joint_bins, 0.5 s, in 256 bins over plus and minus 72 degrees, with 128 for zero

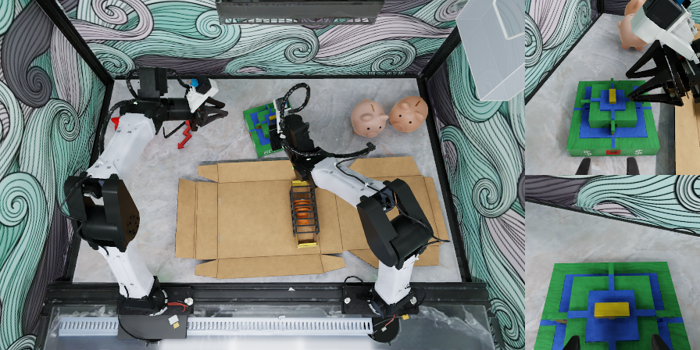R joints 32 118 74 13 12 8, 499 -38 114, 83 26 -50, 30 -95 -1, 44. L joints -4 119 98 -29 57 44, 488 124 198, 28 -86 -41, -95 -32 1, 21. Camera 39 10 893, 35 0 -94, 0 -100 0

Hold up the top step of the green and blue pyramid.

128 128 128 127 128 128 116 128 128 128 128 127 128 52
